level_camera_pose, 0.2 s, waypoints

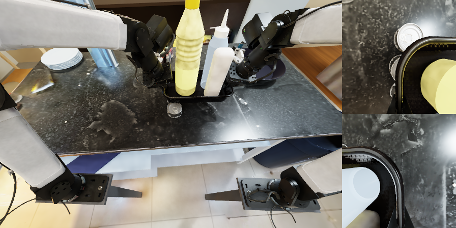R 217 356 378, -23 94 27, 97 24 1, 6. L -30 355 374, 27 92 28, 96 -28 3, 6. Camera 459, -1 83 56, 100 1 0
R554589344477594527597524501006 L493589344527592528596472503006

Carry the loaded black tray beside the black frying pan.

R562590345473592527596527503000 L501589345523592530597474504000
